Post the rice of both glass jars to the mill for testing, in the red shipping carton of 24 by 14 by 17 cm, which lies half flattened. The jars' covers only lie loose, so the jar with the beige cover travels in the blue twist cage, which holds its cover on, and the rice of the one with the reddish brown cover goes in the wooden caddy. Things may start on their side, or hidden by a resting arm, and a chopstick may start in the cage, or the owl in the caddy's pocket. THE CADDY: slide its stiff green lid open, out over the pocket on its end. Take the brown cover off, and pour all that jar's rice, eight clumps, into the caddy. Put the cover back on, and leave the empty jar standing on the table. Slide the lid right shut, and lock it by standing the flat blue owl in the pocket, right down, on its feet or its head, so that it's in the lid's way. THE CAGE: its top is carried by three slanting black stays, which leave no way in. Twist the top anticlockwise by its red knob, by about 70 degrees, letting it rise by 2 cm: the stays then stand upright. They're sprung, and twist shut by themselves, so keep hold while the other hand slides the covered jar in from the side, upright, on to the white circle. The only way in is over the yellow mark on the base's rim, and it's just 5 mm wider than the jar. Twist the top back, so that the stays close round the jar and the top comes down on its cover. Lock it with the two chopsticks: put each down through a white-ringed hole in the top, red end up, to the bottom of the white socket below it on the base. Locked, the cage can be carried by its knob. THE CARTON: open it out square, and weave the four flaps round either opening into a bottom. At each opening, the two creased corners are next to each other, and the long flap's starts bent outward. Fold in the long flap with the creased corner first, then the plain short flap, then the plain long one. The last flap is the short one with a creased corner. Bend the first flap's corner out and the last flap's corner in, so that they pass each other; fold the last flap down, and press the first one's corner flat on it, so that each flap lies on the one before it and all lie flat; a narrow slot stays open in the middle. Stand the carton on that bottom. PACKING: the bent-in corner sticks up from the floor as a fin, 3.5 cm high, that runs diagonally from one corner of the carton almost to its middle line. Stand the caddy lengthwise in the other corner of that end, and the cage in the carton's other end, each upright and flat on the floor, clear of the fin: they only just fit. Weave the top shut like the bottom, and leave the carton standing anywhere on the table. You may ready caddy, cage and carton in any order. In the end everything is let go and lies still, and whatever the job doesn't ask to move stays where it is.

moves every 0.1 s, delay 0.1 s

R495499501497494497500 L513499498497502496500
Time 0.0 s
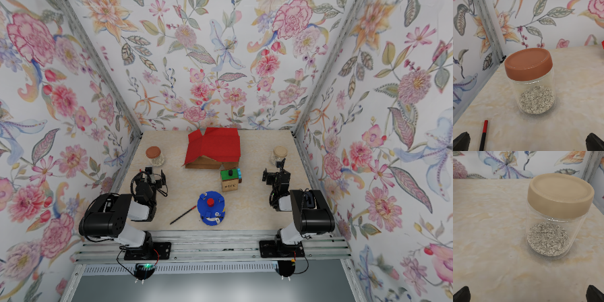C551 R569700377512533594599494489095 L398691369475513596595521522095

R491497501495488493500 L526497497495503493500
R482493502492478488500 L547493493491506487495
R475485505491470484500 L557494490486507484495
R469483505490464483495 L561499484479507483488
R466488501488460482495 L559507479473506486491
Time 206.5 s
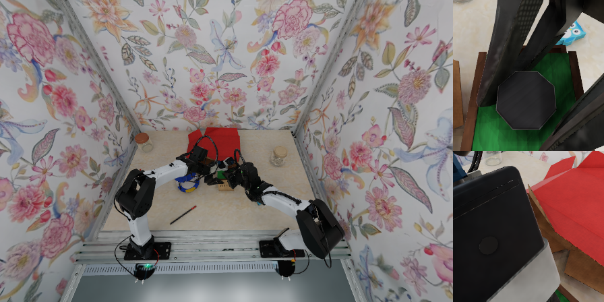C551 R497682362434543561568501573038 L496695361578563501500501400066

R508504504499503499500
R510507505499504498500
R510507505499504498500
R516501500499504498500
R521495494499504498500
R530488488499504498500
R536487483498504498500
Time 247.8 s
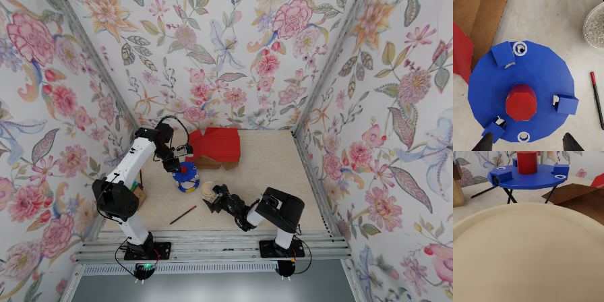C551 R477699340423523559561501579086 L441674363525597506535497406057

R493473502507498508490 L500502508501497503500
R494474501507498508490 L501501507501498502500
R496479501506499506490 L503501507
R498485501504499504490 L503501507
R499489501503500503490 L503500507
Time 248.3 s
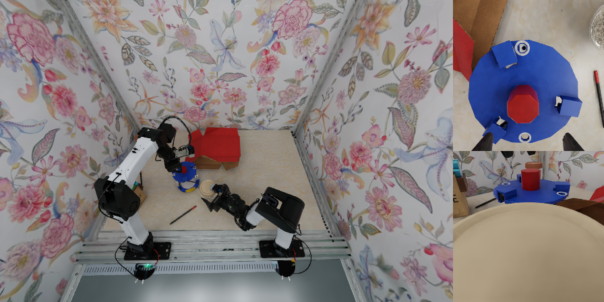C551 R476695341421517559560500580086 L441674363522597506536498407057

R499490501502500503490 L503500507
R499491501502500503490 L504501507
R500491501 L504501507
R500492501 L504501507
R500493501 L504501507
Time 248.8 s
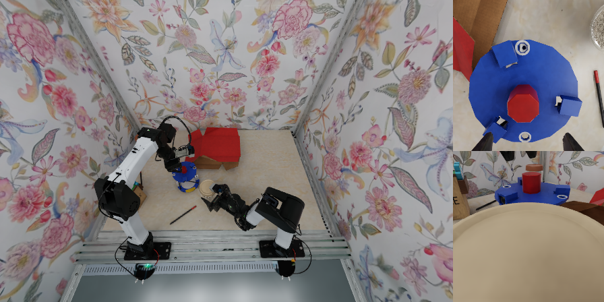C551 R475694341421516559560500580086 L441674363521597507536498407057

R500493500 L504501507
R500493500 L503501507
R500493501 L502501506
R500493501 L502501505
R500493501 L502500504
R500493501 L502500504
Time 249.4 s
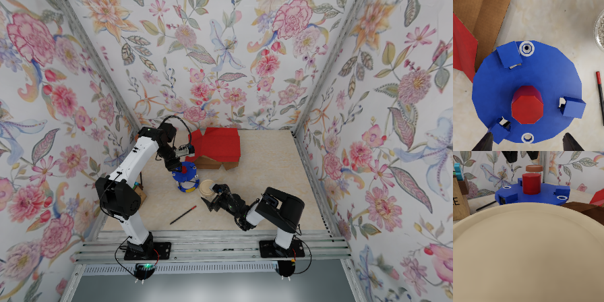C551 R475694341421516559560500580086 L441674364521598507537499407057

R500493501 L502500503
R500493500 L502500504
R500493500 L502500503
R500493501 L502500503
R500493501 L502501503
R500493501 L502501503
R500493501 L502501503
R500493501 L502501503
R500493500 L504510503
R500494500 L506519503
R500494500 L507525502
R500495500 L507525503
R500495500 L507519505503500500493
R500495500 L506517506503500499493
R500496500 L505510505
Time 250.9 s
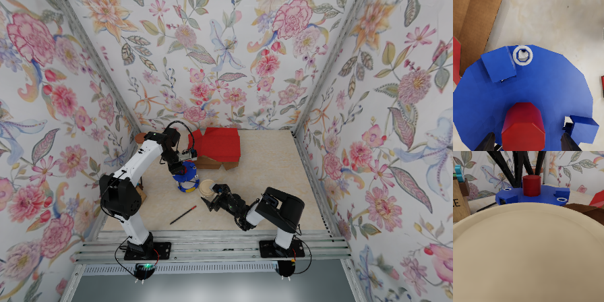C551 R475693341421515559560500580086 L443683364520598505537497407052

R500496500 L503505504
R500496500 L502501503
R500496500 L502501501
R500496501 L501502499501500500460
R500496501 L501502499501500500460
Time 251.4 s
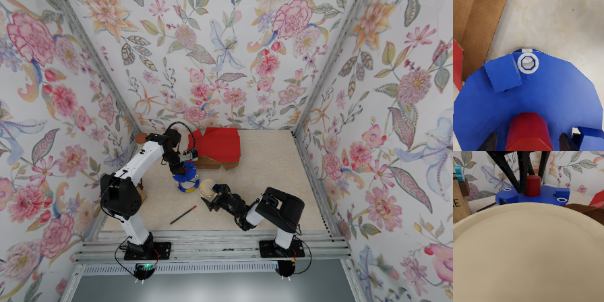C551 R475693341421515559560500580086 L443685365520598507537498407041

R500496500 L501502499500500500469
R500496500 L501502499500500500472
R500496500 L501502499501500500472
R500496500 L501502499501500500472
R500497500 L501502499
R500497500 L501502499
R500497500 L501495499
R500497500 L501489499
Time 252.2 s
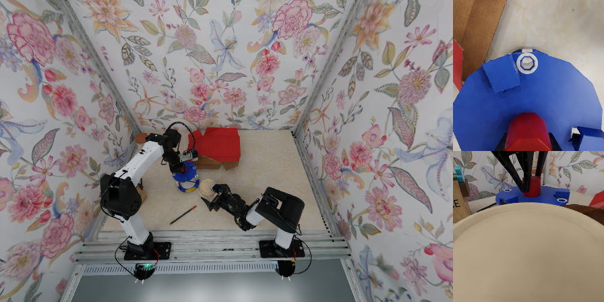C551 R475693341421515559560500580086 L443685365520598507538499407030

R500497500 L502482499500499500490
R501497500 L502475499501497500490
R500497500 L503473498501491499490
R500498500 L503473498502486498490
R501503500500500499490 L504476495502479498490
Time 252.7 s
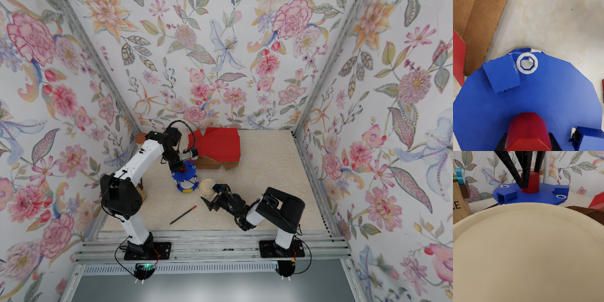C551 R475692341421514559560500580086 L443682365518598506542498409030

R501506500499500498490 L505478494503474498490
R502510500 L505478492504470498490
R502513500498500497490 L504480491505467498490
R503516500498500497490 L503480492506464498490
R503521499497500495490 L502480495507462498490
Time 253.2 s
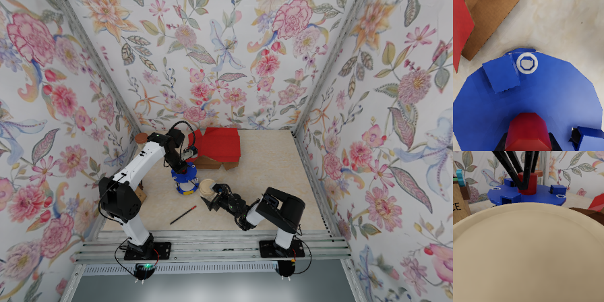C551 R475692341420513559560500580086 L445681361513599508569497427030

R503524499497500495490 L501481498507461498490
R504525498496500494490 L500482499507460498490
R504526499496500494490 L499484501507460499490
R505525498496500494490 L498485503508461499490
R504526499496499494490 L496488505508460500490
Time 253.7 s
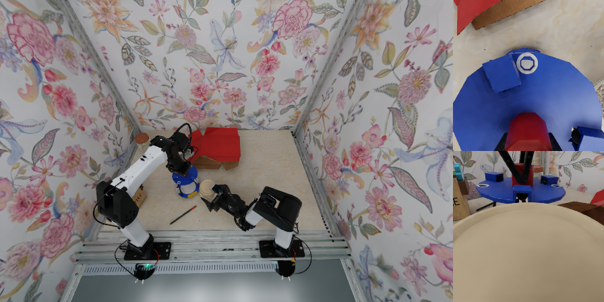C551 R475695341421515559560500580086 L447680358506599513593499464030

R503525499497499495490 L496492505507460500490
R501523500497499495490 L496495506507459500490
R500520502497500496490 L494498506507459501490
R497516504498500496490 L492499506505459502490
R495514506498500497490 L490501505504460503490
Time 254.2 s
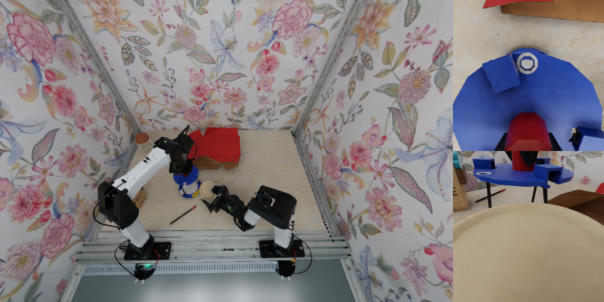C551 R475699341421519558559500581086 L448680358500599517600498509030

R495515507498500497490 L488502504502462504490
R495517506498500496490 L489503504501465505490
R498517504497500496490 L489503504500470505490
R500516502497500496490 L490503502499474505490
R502516501497500496490 L490502501499482505490
